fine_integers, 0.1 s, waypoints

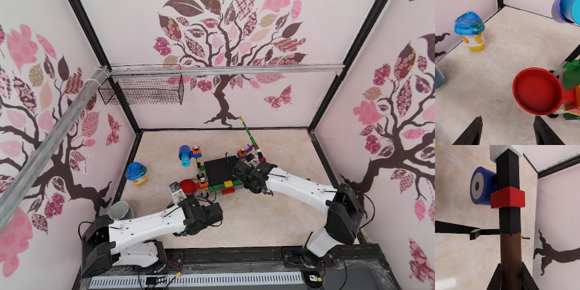R 292 -175 179, 59 -52 -62, 14 -69 71, 20. L 188 209 172, 72 40 -57, 49 -87 0, 56. Camera -125 60 888, 64 -1 -77, -3 -100 -1
29172,-17542,17895,22800,4823,6788,1986,18825,20918,17158,-25087,-6556,-13137,5563

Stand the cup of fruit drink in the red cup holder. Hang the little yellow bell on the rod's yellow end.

29270,-17466,15914,22849,4764,6911,0,18825,20827,17147,-25147,-6575,-13136,5572
